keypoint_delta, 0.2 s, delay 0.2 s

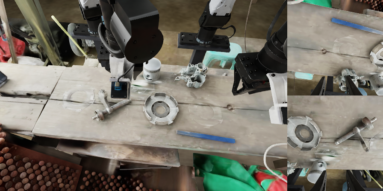R -41 300 258, -1 100 3, -100 -1 3, 35. L 237 293 207, 1 100 4, -100 1 -8, 35. Camera 430, 0 84 55, 100 0 0

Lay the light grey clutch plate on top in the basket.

R491491508501499499501499497 L500500500496500500505500500
